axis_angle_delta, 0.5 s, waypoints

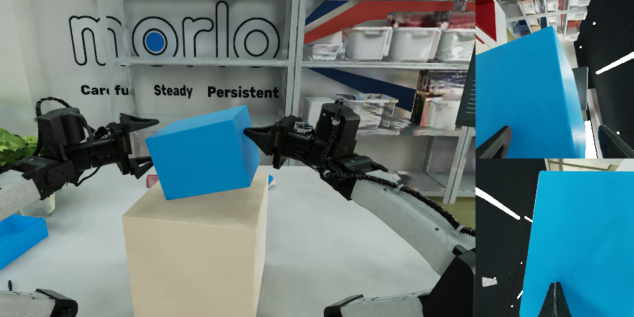R 186 -98 456, 43 89 15, 21 7 -98, 0. L 207 116 426, 54 -84 7, -14 -1 99, 86. Camera -493 -81 638, 94 1 -34, 2 -100 1

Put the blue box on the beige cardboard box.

right position: 0.5 0.6 -7.2; rotation: -0.47 0.88 -0.05 7.5
left position: -1.5 -1.3 -4.6; rotation: 0.10 0.52 -0.85 6.4; gripper: 8.6
